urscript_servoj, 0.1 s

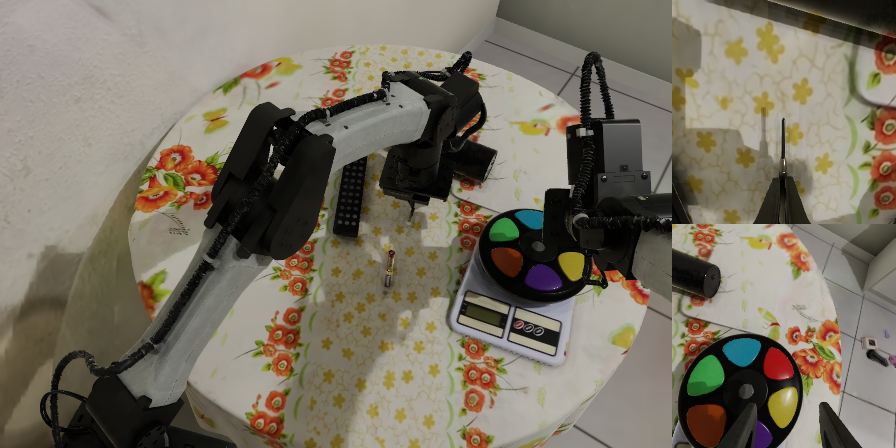R joints 20 84 59 -25 22 6, 384 -199 164, 69 -15 -71, 1 -97 23, 44. L joints -30 143 125 -61 -4 -27, 464 18 31, 20 -3 -98, -4 -100 2, 5. Camera -120 -2 719, 59 15 -80, 26 -97 0
servoj([0.3425, 1.4616, 1.0260, -0.4412, 0.3826, 0.0982]) # right
rq_move(135) # right
servoj([-0.5221, 2.4968, 2.1874, -1.0728, -0.0713, -0.4717]) # left
rq_move(243) # left

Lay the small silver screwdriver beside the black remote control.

rq_move(136) # right
servoj([-0.5247, 2.5087, 2.1664, -1.0668, -0.1035, -0.5059]) # left
rq_move(255) # left
